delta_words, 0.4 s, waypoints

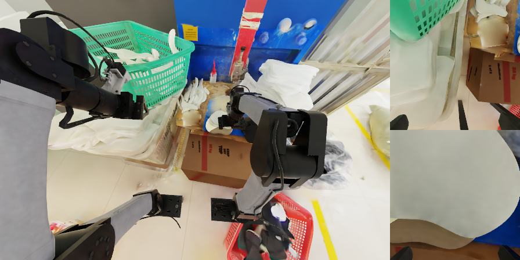R 170 536 332, 1 99 14, 100 0 -1, 88. L -221 272 241, 3 87 49, 100 0 -6, 92. Camera 583, -4 86 51, 100 4 0

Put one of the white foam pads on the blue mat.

R right 14 up 21 away 18 tipaway 5 ccw 24 tipleft 1 open 3 L right 0
